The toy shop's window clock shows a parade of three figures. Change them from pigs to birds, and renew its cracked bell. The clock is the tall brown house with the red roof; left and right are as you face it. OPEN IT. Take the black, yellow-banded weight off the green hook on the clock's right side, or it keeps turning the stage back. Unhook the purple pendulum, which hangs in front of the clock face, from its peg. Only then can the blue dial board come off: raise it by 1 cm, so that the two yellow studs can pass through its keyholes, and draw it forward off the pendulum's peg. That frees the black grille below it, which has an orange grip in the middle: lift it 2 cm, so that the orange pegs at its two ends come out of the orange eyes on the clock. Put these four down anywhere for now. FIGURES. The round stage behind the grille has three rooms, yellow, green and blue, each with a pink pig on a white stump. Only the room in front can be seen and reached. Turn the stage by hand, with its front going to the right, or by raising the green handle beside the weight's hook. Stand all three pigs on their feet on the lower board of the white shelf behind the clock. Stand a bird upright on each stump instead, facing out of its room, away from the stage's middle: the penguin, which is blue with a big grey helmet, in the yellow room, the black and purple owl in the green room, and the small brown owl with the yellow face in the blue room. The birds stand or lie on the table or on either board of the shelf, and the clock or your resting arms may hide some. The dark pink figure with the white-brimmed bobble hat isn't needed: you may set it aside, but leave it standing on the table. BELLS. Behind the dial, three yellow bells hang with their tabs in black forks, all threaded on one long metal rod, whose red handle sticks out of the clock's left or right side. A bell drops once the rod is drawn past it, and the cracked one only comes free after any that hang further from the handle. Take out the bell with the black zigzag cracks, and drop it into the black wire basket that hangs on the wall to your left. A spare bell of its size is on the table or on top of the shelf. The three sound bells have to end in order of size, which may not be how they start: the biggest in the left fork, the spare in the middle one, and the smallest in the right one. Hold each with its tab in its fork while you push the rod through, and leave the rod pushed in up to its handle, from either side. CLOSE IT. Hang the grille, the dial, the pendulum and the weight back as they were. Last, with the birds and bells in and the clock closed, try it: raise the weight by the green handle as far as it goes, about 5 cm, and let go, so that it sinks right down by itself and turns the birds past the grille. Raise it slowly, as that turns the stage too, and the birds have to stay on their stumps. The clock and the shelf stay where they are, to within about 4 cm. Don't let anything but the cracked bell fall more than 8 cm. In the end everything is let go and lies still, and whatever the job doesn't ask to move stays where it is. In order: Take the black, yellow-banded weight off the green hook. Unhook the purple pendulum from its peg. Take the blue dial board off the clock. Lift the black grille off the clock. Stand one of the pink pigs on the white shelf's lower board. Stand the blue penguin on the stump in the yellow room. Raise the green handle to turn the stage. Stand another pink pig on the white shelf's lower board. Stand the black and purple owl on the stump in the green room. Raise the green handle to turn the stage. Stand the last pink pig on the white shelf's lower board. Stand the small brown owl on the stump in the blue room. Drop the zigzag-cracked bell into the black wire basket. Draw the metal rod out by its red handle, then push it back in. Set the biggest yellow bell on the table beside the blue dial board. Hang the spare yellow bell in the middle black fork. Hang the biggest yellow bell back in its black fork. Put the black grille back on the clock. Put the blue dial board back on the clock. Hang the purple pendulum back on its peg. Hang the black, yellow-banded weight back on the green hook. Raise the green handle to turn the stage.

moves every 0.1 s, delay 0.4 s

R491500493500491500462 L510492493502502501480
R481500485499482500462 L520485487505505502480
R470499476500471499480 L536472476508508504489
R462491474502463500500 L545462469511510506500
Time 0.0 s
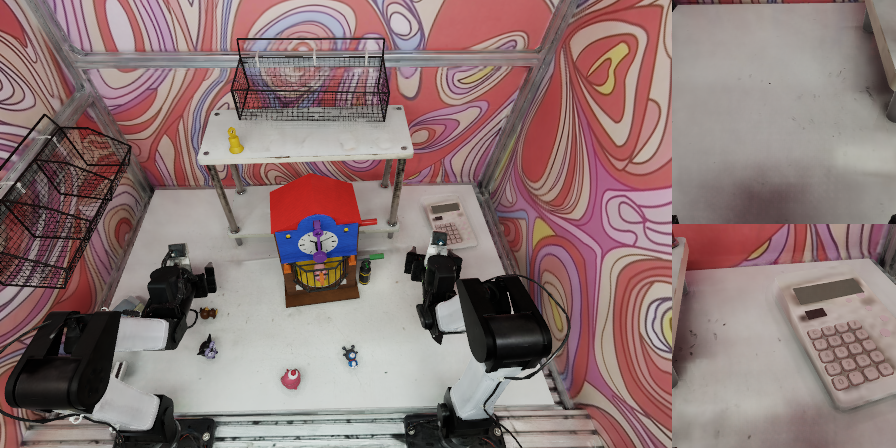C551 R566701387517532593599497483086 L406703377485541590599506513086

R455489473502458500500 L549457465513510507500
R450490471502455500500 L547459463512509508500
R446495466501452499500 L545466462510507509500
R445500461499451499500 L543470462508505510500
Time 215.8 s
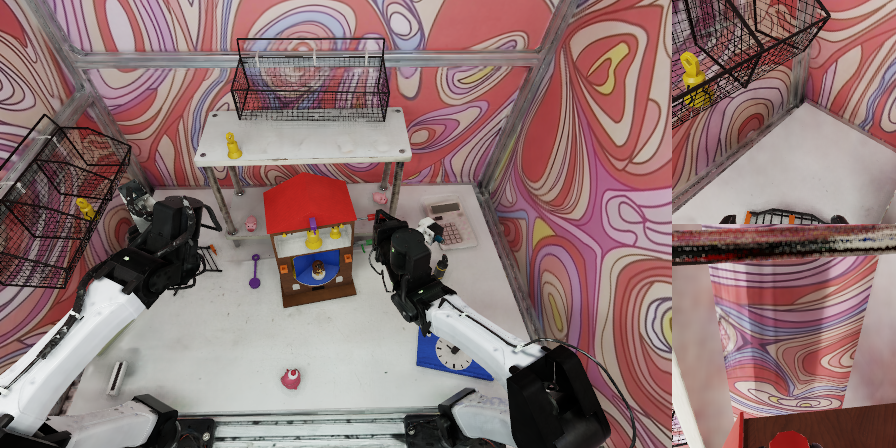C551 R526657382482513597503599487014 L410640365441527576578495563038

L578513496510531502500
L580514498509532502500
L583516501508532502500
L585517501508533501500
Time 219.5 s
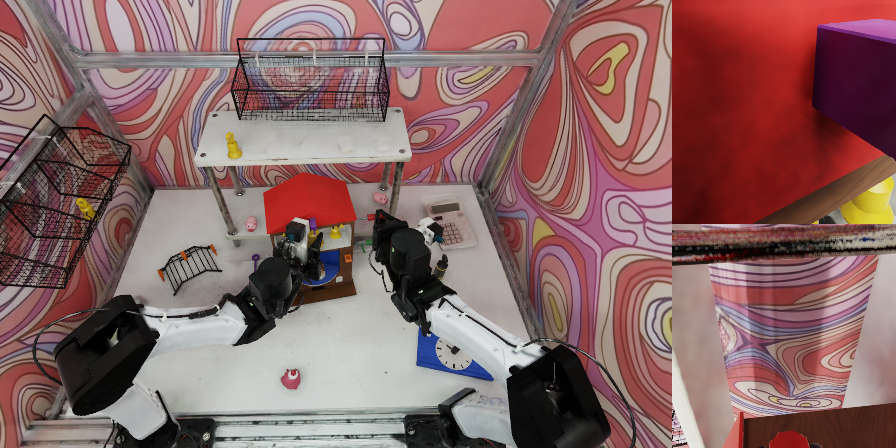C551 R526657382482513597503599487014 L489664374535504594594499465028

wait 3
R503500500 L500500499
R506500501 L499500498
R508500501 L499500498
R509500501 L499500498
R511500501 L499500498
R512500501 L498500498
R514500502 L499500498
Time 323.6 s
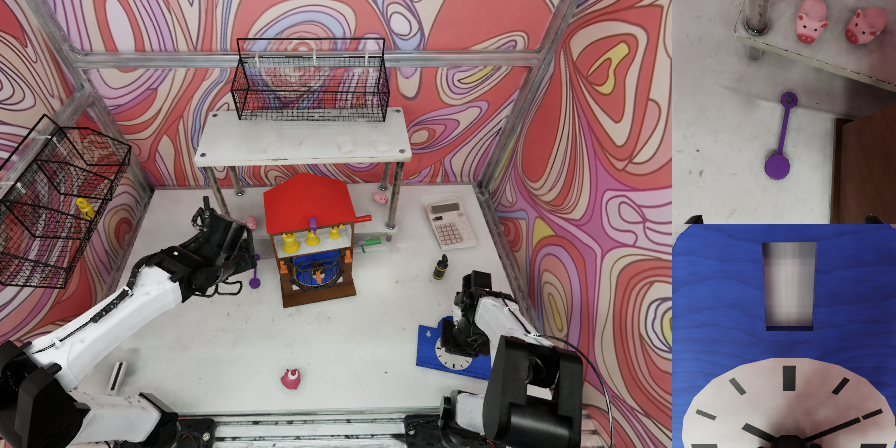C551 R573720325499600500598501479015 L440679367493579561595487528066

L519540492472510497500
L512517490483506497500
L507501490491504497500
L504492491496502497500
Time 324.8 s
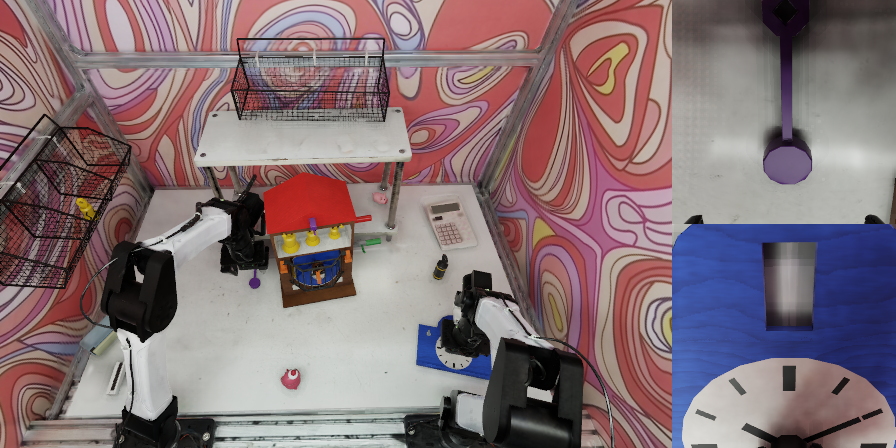C551 R573720325499600501598501479015 L444708373499600502600501510066

L500496501
L500496501
L500497501
hold
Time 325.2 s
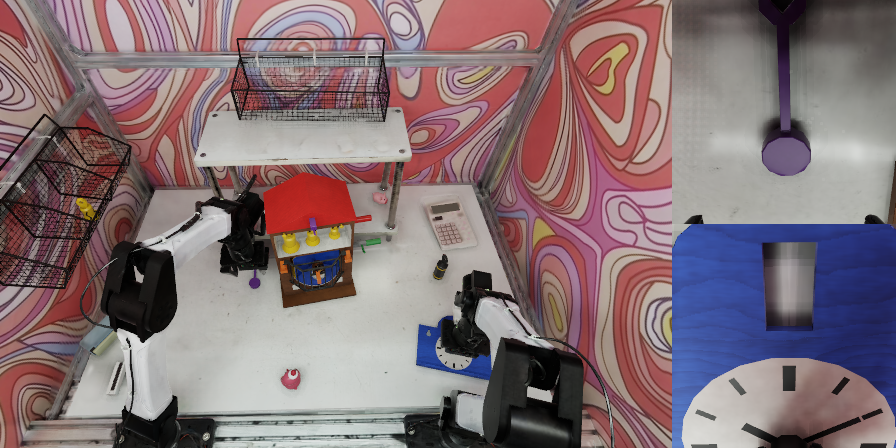C551 R573720325499600500598501479015 L444707373499600501600501509066

hold
hold
hold
R500488501
R500476501
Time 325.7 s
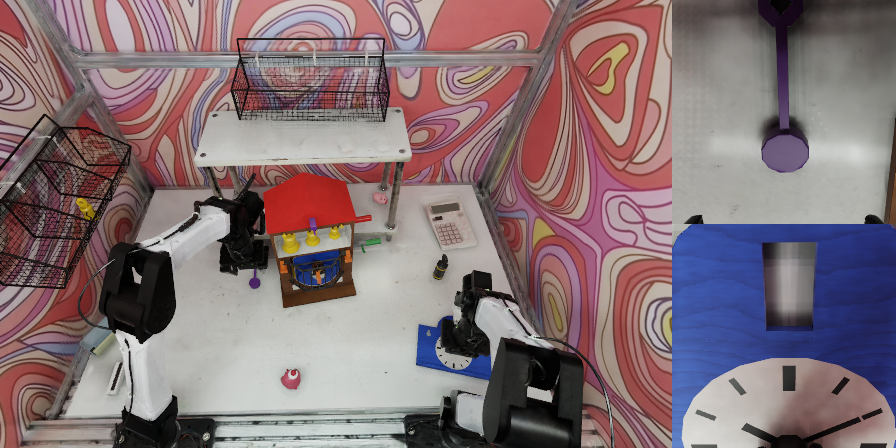C551 R573720325499600500598501479015 L444706373500600502600500509066

R492467506506497498490
R484465508512493497490
R469473512520488495490
R461480517526486494490
R457487522530485492490
R459490527533487492490
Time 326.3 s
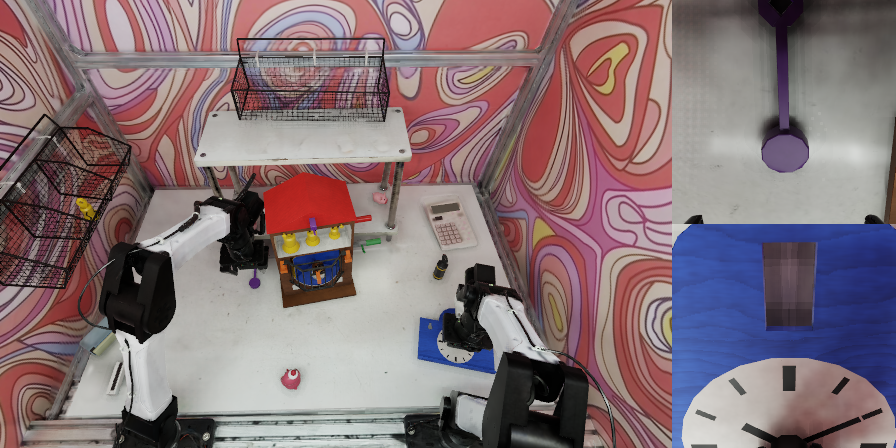C551 R572712327500600506598501482015 L444706373500600502600500509066

R462487534537489492490
R463482540540490493490
R460475543543491495490
R456468544545491497490
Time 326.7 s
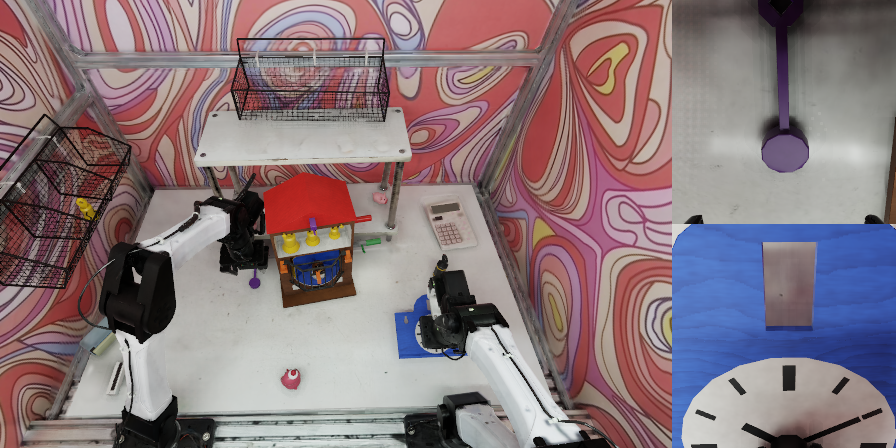C551 R557705330499595532600499507015 L444706373500600502600500509066

R451457541546493503490
R448447537545495508490
R444435530542498515490
R443428523539500521490
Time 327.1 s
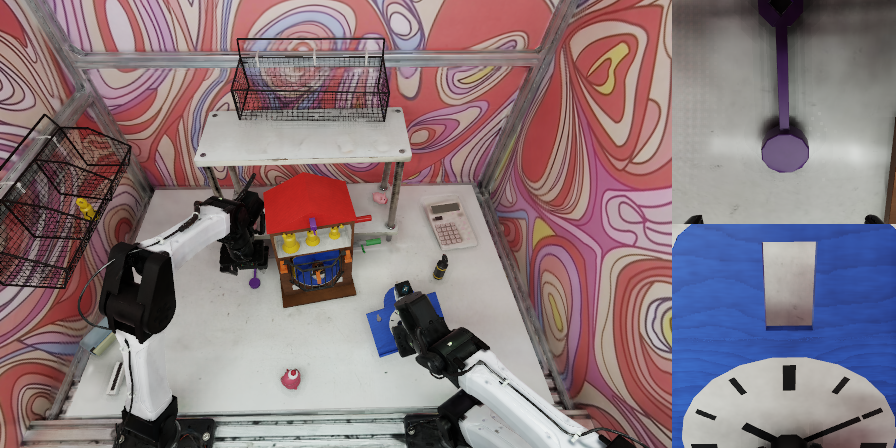C551 R542704336494580560595486528015 L444706373500600502600500509066

R443424516535502525490
R444419512532503529490
R446416510530503531490
R449414509528503533490
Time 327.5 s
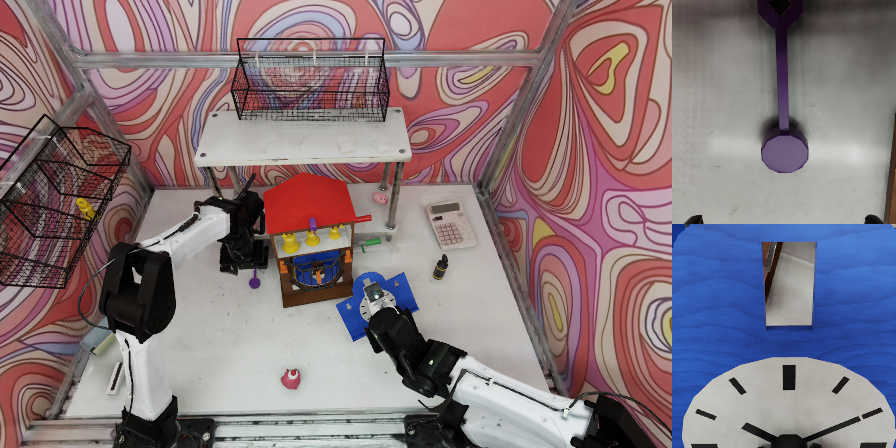C551 R524694343480554582591478536015 L444706373500600502600500509066

R459423507525503531490
R467431505521502528490
R482447504515503522490
R494460503511504517490
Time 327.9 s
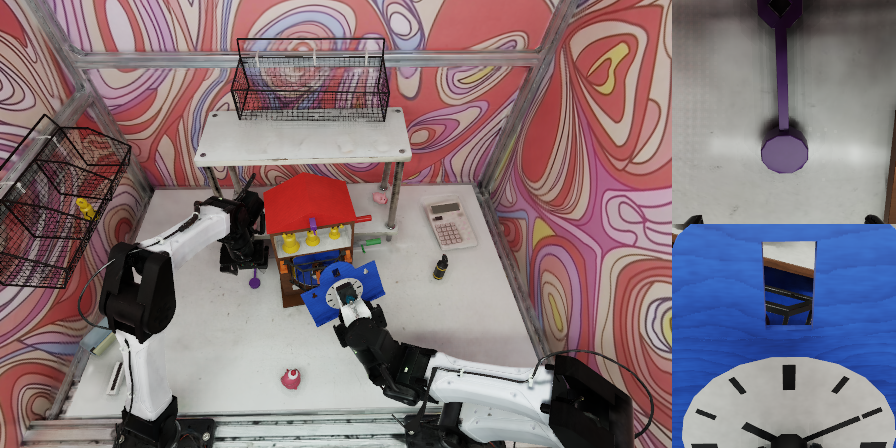C551 R504679344467528590591484538015 L444706373500600502600500509066

R500471509507506513490
R500479516505508509490
R498484522503509507490
R499485525503509506490
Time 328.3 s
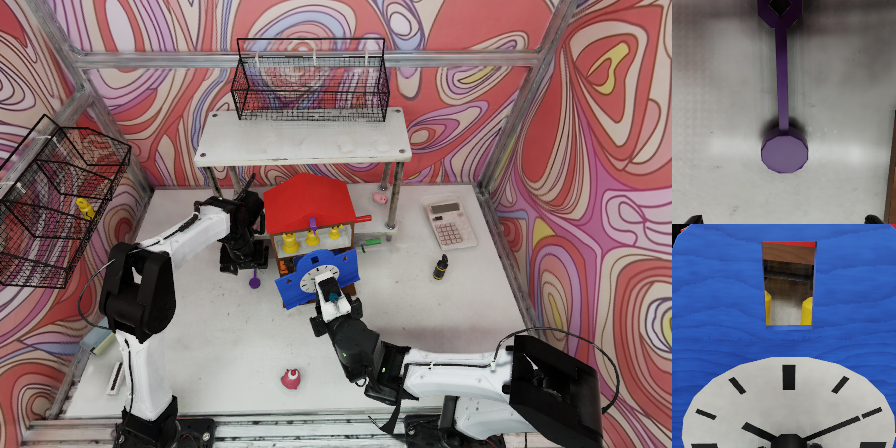C551 R493666345462507592592494538015 L444706373500600502600500509066

R501486518503507507490
R502487510503505507490
R502488504503503507490
R502488503503503507490
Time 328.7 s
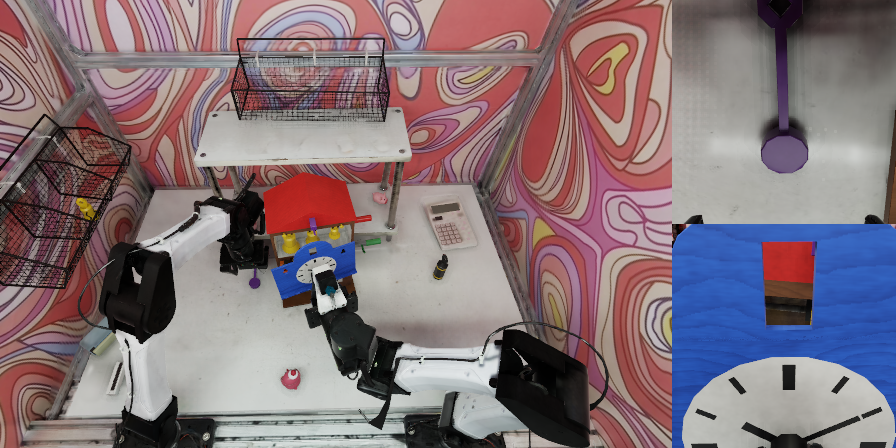C551 R492663349466504594594496534015 L444706373500600502600500509066

R502487503503503507490
R502488503503503507490
R501489503503503506490
R501491503502502505490
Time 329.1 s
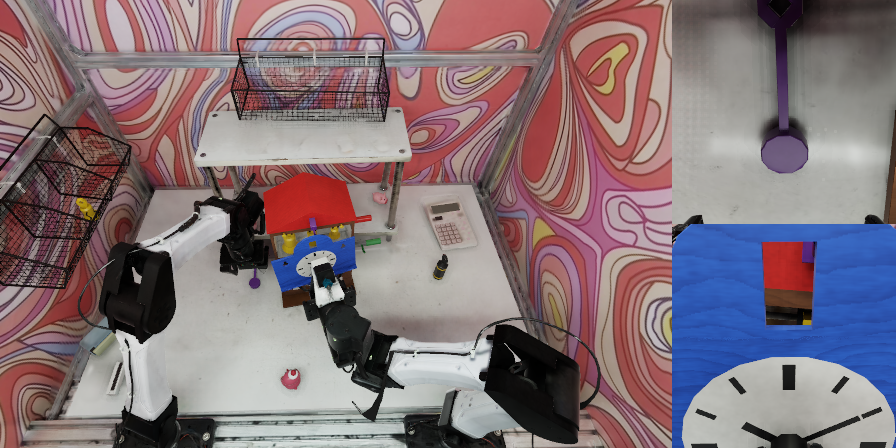C551 R492663351469504595595495531015 L444706373500600502600500509066

R501494502501501503490
R501496501
hold
hold
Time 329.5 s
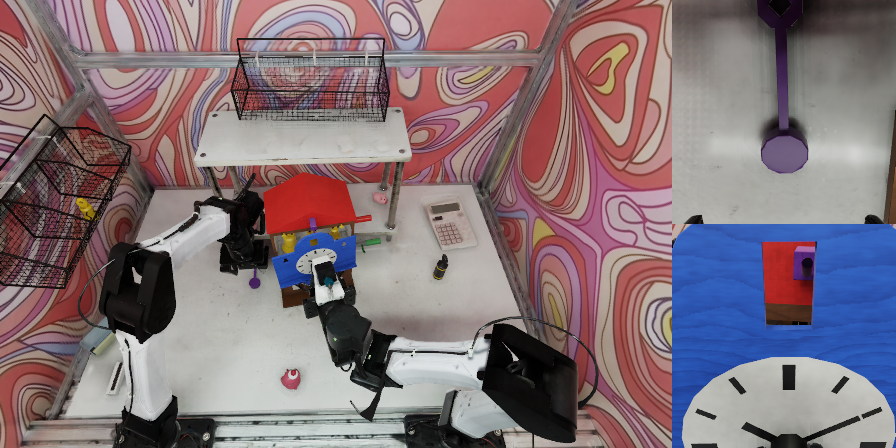C551 R492661352470501596596498530015 L444706373500600502600500509066

hold
R500500502500501500490
R500501505499502500490
R500501506
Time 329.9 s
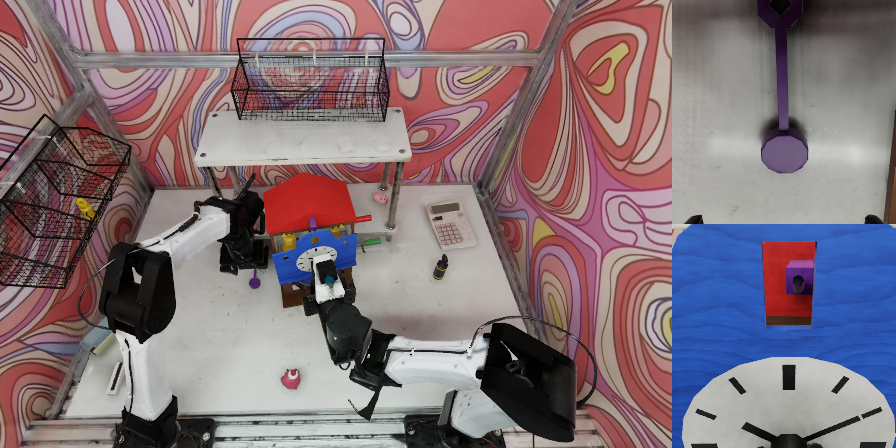C551 R492660353471500596596500529015 L444706373500600502600500509066

R500503507
R499506508498502499490
R498507506
R497507507
R497507507498501498490
R497507507498501498490
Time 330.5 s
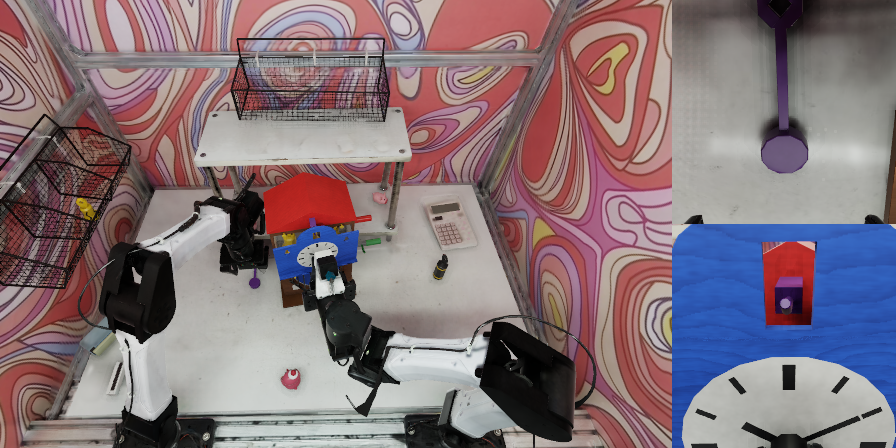C551 R493658354474499596596501526015 L444706373500600502600500509066

R496508507498501498490
R496507507
R497506507
R498506504
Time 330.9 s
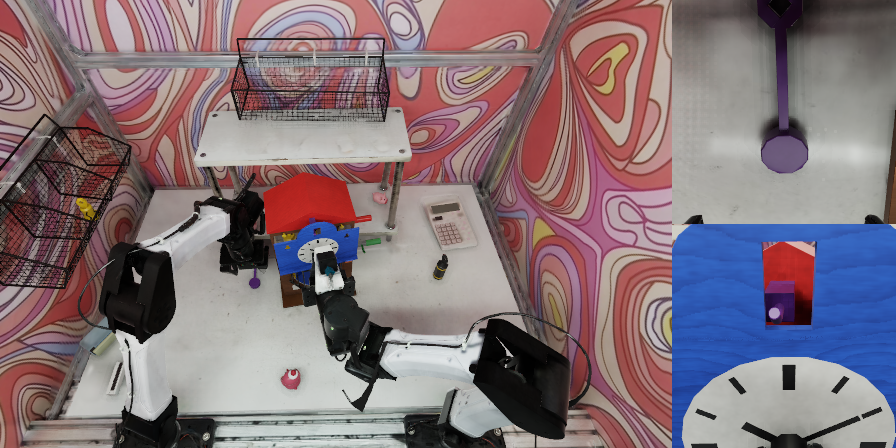C551 R492658357476499597597502524015 L444706373500600502600500509066

R497507501
R497506500
R497507500
R496507500
